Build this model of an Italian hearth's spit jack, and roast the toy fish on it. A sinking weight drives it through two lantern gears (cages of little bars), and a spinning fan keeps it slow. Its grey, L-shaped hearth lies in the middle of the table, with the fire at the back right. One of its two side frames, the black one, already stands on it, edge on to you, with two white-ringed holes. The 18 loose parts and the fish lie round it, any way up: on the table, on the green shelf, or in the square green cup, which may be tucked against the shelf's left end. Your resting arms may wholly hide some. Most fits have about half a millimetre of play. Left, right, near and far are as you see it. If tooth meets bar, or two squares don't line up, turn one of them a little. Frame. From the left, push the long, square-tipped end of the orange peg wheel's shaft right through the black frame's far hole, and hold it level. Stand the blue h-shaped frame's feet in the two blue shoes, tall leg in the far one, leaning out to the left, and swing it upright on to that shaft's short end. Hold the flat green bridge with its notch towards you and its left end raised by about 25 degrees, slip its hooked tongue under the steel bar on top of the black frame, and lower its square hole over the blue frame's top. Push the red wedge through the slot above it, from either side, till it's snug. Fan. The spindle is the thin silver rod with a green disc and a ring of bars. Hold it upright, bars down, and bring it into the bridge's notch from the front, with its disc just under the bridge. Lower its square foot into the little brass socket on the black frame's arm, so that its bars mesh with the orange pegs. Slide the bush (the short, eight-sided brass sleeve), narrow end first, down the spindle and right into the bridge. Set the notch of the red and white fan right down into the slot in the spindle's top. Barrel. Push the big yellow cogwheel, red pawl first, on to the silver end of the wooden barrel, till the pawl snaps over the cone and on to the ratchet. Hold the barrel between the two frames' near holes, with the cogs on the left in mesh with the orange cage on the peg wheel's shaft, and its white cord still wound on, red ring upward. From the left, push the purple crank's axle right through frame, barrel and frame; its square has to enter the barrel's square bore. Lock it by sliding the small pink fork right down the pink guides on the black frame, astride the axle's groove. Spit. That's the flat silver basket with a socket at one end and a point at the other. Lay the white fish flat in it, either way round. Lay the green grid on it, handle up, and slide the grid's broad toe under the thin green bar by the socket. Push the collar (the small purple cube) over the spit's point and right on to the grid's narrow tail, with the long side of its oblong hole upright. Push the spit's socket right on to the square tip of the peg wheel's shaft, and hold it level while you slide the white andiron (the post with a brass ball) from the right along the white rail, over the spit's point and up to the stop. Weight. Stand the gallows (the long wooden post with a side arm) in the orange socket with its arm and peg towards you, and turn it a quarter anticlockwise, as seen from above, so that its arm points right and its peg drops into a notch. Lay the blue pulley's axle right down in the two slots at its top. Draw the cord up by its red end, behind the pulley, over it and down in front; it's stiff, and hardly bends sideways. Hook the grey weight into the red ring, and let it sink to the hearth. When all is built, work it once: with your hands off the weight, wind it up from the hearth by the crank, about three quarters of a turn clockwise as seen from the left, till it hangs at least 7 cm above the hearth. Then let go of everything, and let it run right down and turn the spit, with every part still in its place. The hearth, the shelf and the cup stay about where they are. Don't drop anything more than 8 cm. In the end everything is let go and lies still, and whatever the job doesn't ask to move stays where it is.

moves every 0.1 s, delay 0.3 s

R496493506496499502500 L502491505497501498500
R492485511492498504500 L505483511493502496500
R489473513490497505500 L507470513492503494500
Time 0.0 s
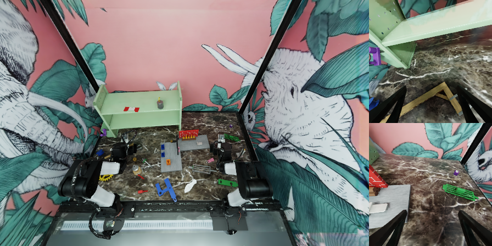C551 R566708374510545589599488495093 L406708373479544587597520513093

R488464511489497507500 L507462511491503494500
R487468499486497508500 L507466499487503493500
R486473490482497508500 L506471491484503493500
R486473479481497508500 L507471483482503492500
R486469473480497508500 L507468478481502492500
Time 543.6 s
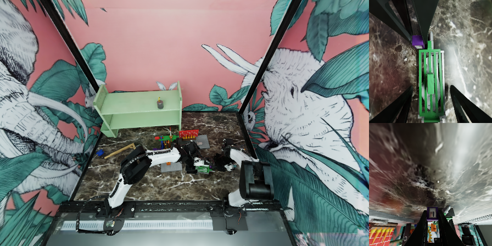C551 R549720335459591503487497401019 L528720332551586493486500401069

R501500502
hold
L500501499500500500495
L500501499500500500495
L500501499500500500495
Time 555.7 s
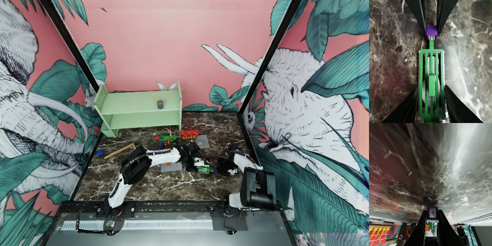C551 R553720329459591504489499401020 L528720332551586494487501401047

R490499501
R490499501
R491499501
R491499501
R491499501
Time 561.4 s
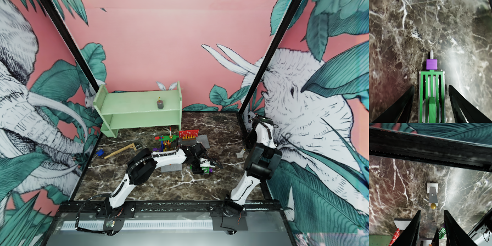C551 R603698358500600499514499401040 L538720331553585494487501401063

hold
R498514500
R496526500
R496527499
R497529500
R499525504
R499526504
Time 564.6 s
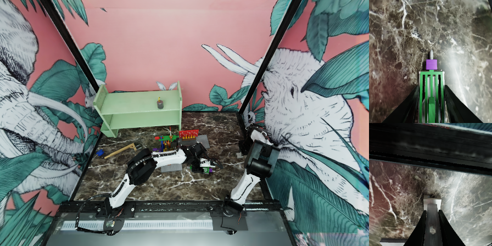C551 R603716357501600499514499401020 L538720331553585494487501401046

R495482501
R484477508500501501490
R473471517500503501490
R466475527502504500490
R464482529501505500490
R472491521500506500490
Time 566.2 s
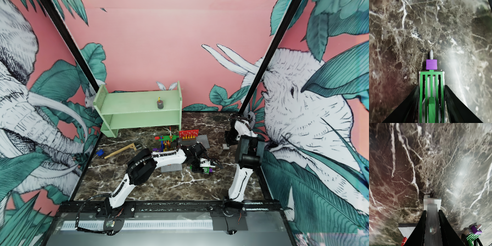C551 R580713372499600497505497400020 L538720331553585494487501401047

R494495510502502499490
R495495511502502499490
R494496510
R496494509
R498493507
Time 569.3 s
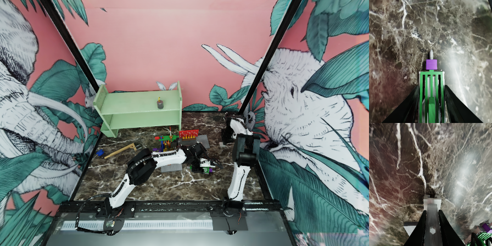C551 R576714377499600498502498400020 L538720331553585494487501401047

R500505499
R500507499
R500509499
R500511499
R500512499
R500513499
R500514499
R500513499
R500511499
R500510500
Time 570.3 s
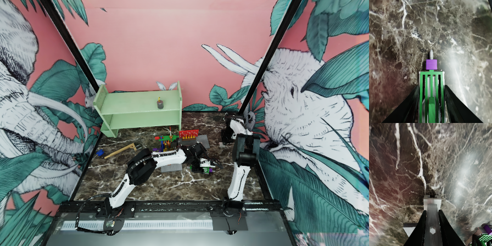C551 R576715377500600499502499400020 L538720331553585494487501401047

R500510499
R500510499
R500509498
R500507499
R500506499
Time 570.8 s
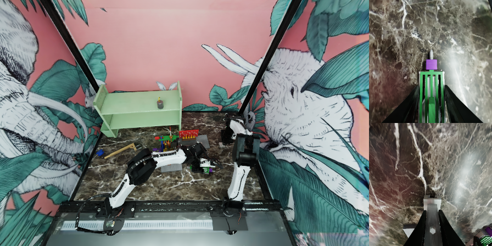C551 R576716377500600499502499400020 L538720331553585494487501401047

R500500500500500500490
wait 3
R500500500500500500523 L499490503
R500500500500500500523 L498480506
R500488500500500500519 L497466512503497500490
R500476499 L498454518506494499490
R500464499 L495452530509492499490
R501455500 L493449541511490498490
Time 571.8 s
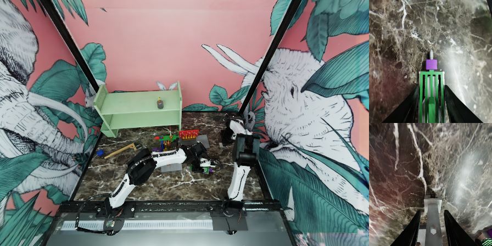C551 R576716378500600500502500400041 L538719331552585493487500401047

R501453498 L491452551512489497490
R501453494 L490458556512489497490
R500461492 L490467544509492498490
R502462485502497499500 L491475542509493498490
R505462478505494498500 L491485541508494499490
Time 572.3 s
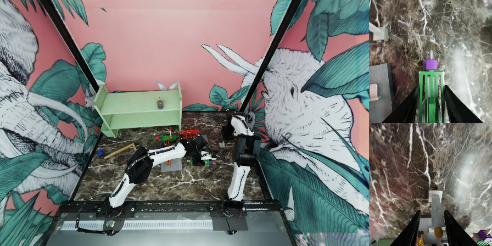C551 R576707379500600500502500400041 L537709342551586504495508400047

R505465479505493497500 L492491535507495500490
R501468474509490497500 L491496541507495500490
R495475469511487497500 L490498545508494501490
R494483471509488498500 L492497538507495500490
R488482478513487498494 L491497539508495500490
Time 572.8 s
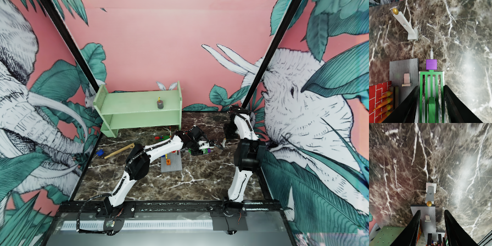C551 R576694375501600505506505400041 L535702356553584516504516401047

R483485482515487498494 L490497538508495500490
R478491477513487499500 L492496539509495499490
R473491478514487500500 L493495532508496499490
R470492482515488500500 L495493524506498499490
R467496482514488501500 L499490519506499498490
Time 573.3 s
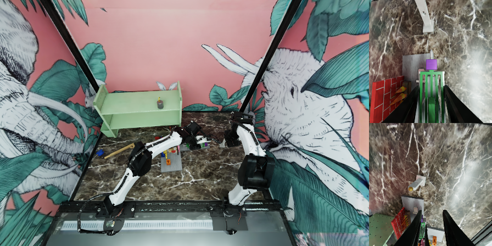C551 R572690359502599514520514403036 L531705369550583523510521403047

R465499483514489502495 L500489517505500497490
R465500485514491503495 L498491516504500498490
R465501487514492503500 L497492516504499498490
R463501490513493504500 L498492514504499498490
R463502492513494504500 L498492510503500498490
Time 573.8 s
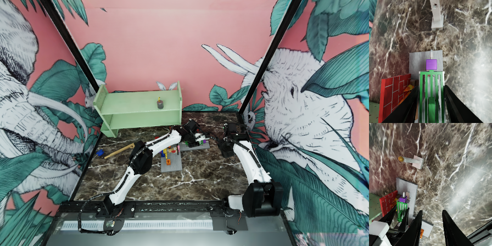C551 R560690347499596527536526410033 L530706374549583527512524404047

R463503494513495504500 L500492509503500498490
R462505496513496505495 L500492509503500498490
R461505499513497505495 L500492509503500498490
R461505501513497506500 L500493508503500498490
R460505504513497507500 L500494506
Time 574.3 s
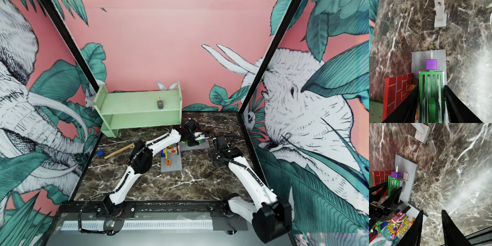C551 R544695337491593537548536420030 L529706376549583528512525404047

R459505507513498508500 L501495503
R458505510513498508500 L502496501
R456506514513498509495 L502497500
R455508517513497509495 L501497500
R457507518512497509500 L500498499
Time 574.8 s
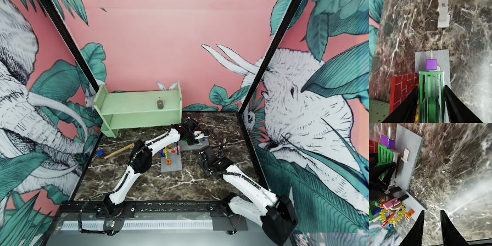C551 R529701332482588543554545429027 L529705378550582529513526404047

R466500518511499509500 L500498499
R470496519510499509500
R473496519509499508500
R475499517508498507500
R477500515507498506500
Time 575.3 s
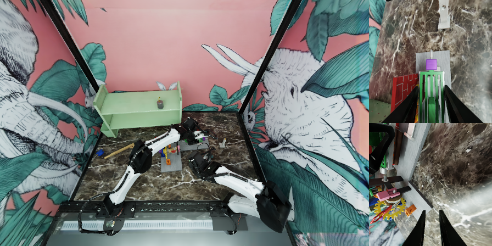C551 R516707333475584548556554437023 L529704378550581530513527405047

R480498514507499506500
R481496513506499506500
R483496511506499505500
R484496510505499505500
R485497510505498504500
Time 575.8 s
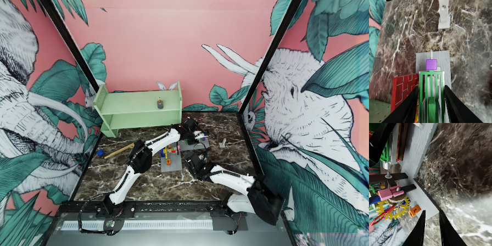C551 R509710337470580551555559441023 L529704378550581530513527405047

R486498510505499504500
R488496508504499504500
R490495507504499503500
R492494506504499503500
R493495506504499503500
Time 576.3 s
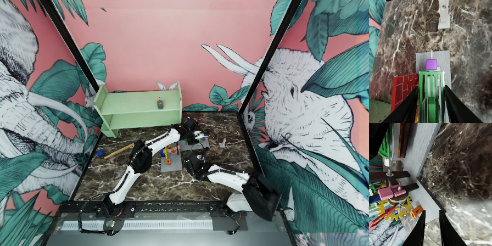C551 R506711338467578553554561443022 L529704378550581530513527405047

R493495506503499502500
R493495505503499502500
R494495505503499502500
R495495504503499502500
R496496504
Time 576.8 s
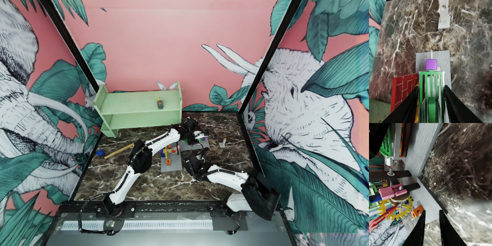C551 R505711339466577553554563443022 L529704378550581530513527405047

R498498502
hold
hold
hold
hold
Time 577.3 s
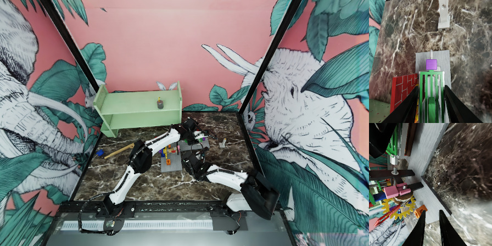C551 R504710340464575555553565446022 L529705378550581530513527405047

hold
L498498499
L496497499
L495496499
L495495500
L496496501
L498497503
L500498504
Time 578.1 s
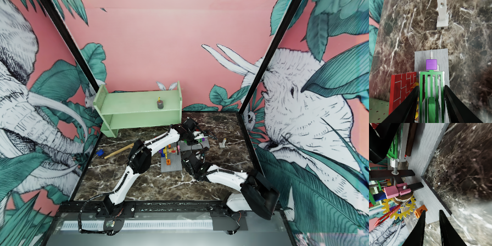C551 R504710340464575555553565446022 L527704377549582529513526404047

L500499505
L500499504
L500499504
L500499504
L501499502
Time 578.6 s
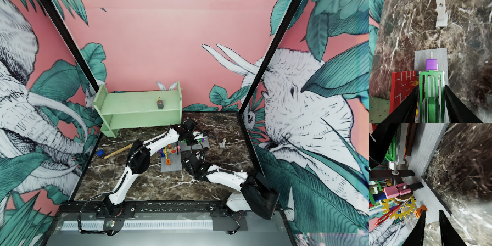C551 R504710340464575555553565446022 L527704377549582529513526404047

hold
hold
hold
hold
L500501500
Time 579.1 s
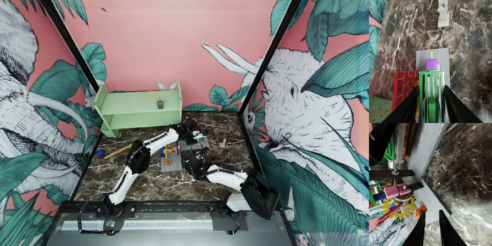C551 R504710340464575555553565446022 L527703378550581530513527405047

L500502500
L499503500
L498504500
L498505500
L497504500
L497503501
L496504501
L496503502499500501490
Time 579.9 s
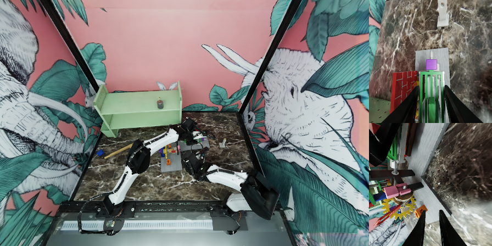C551 R504710340464575555553565446022 L527704378550581530513527405047

L496501502
L497500502
L498500501
L497500501
L497501501
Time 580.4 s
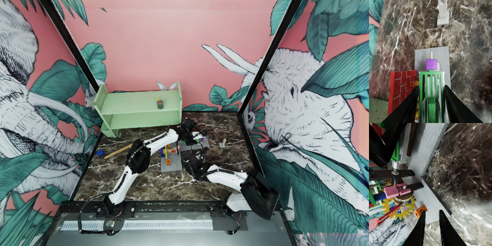C551 R504710340464575555553565446022 L526705378550581529512527404047

L496501501
L495501500
L494501500500499501490
L494502500
L493501501
L494502501
L493502501
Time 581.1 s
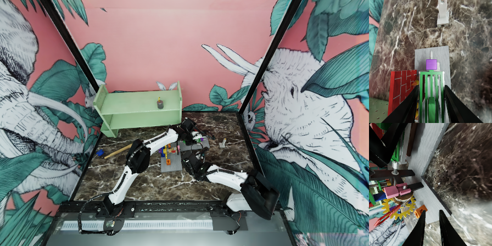C551 R504710340464575555553565446022 L526705378551581529512526404047

L492503501
L492503501
L493503502500498502490
L494503502500498502490
L494504502500498503490
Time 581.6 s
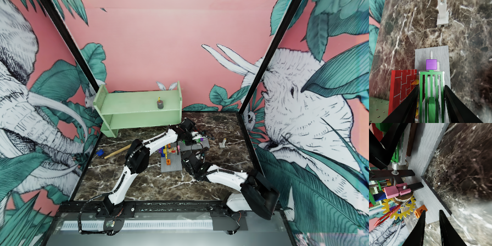C551 R504710340464575555553565446022 L525705378551581529512527404047

L494503502
L494503502
L494504502
L495503501
L495503501
L495503501
L496503501
L496503501
L496502501
L496503501
L497503501
L500501500
L504499500
L505499500500502497490
L505499499500502497490
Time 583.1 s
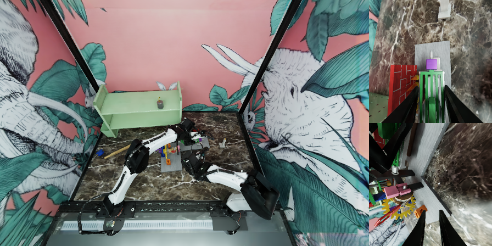C551 R504710340464575555553565446022 L523706378547583530513527405047

L504499500
L504499500
L504499500
L504499500
L504499500
L504500501
L500500500500500500490
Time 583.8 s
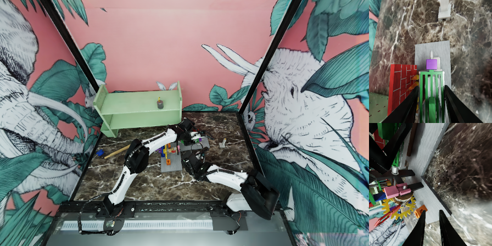C551 R504710340464575555553565446022 L522706378548583530513526404047

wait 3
L499500499
hold
L498500499
L497500498500501500490
L496501498
L495501498
L493502499
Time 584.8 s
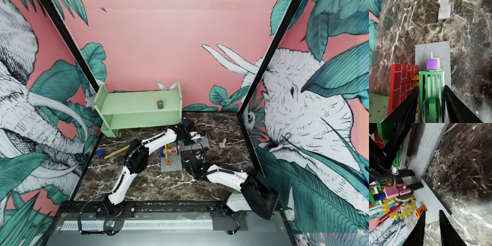C551 R504710340464575555553565446022 L522706378549582530513527405047

L491503499499499502490
L489505499498498503490
L486507500498497505490
L487507500498497505490
L487507500498497505490
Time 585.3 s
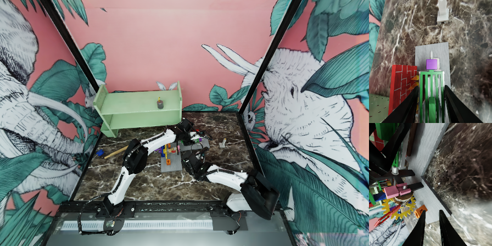C551 R504710340464575555553565446022 L522705377551581530512527405047

L490506498498498504490
L493505497498499503490
L495504497498499503490
L497503497498499502490
L499502497499500501490
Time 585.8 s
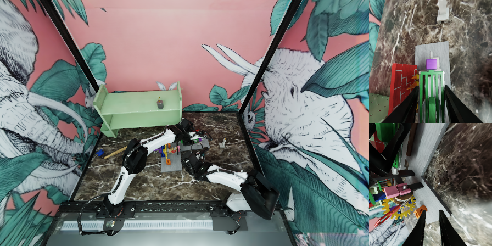C551 R504710340464575555553565446022 L522705377551581530512527405047

L500501496
L502500496499501500490
L502500496
L502500497
L502500497
L502500497
L502500496
L502500496
L502500497
L502500497
L502500497
L502500497
L501500497
L501500498
L501499498
L501499498
L501499498
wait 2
R514495496497502498500
R528491492494504496500
R540486488492506495500
